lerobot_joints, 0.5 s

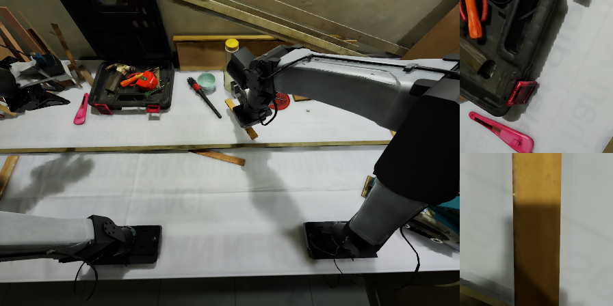R joints 36 119 94 -56 0 11, 347 -55 80, 11 9 -99, 42 -91 -3, 23. L joints 30 99 90 -61 20 96, 369 459 204, 45 -13 -88, -84 -38 -38, 35. Camera 63 10 539, 36 -1 -93, -2 -100 0
{"right_j1.pos": 36.1, "right_j2.pos": 119.2, "right_j3.pos": 93.6, "right_j4.pos": -56.4, "right_j5.pos": -0.4, "right_j6.pos": 11.1, "right_grip.pos": 25, "left_j1.pos": 30.4, "left_j2.pos": 99.0, "left_j3.pos": 89.9, "left_j4.pos": -60.6, "left_j5.pos": 20.2, "left_j6.pos": 95.7, "left_grip.pos": 37}

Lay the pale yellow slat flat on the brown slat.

{"right_j1.pos": 29.2, "right_j2.pos": 113.9, "right_j3.pos": 90.2, "right_j4.pos": -56.4, "right_j5.pos": 5.5, "right_j6.pos": 32.2, "right_grip.pos": 12, "left_j1.pos": 30.4, "left_j2.pos": 99.0, "left_j3.pos": 89.9, "left_j4.pos": -60.6, "left_j5.pos": 20.2, "left_j6.pos": 95.7, "left_grip.pos": 38}
